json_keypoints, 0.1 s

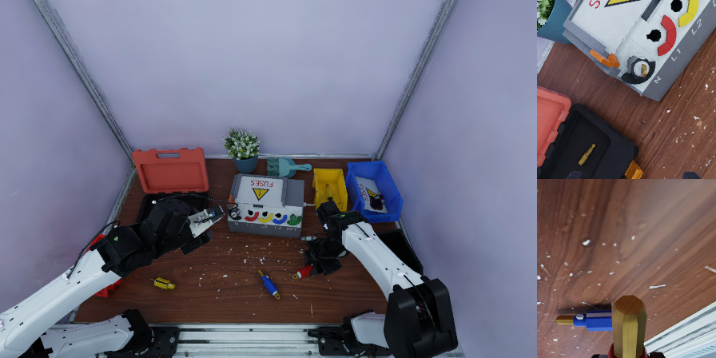R 173 -189 103, -12 35 -93, -89 -45 -5, 26. L 244 120 252, 66 -31 -68, -72 -50 -48, 53. Camera -117 -69 877, 64 1 -77, 0 -100 -1
{"right": {"points": [187.0, -231.0, 214.3, 193.3, -178.7, 104.1, 152.1, -199.3, 101.6]}, "left": {"points": [164.2, 157.1, 333.6, 217.3, 101.4, 234.4, 270.3, 138.2, 269.3]}}

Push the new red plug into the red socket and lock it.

{"right": {"points": [200.0, -203.4, 233.9, 199.6, -140.3, 130.4, 169.4, -156.9, 126.2]}, "left": {"points": [141.8, 136.9, 323.5, 198.9, 70.4, 232.9, 252.3, 113.9, 267.6]}}
